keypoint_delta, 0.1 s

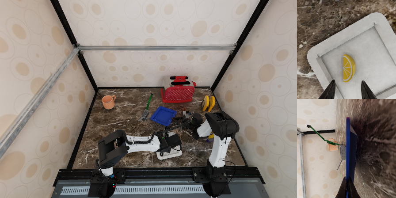R 191 829 491, -81 25 54, 20 97 -16, 3. L 99 823 296, 13 91 40, 95 0 -32, 40. Camera 879, 0 77 64, 100 0 0

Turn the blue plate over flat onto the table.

R502504498499494504508522500 L500500500496500501504500499
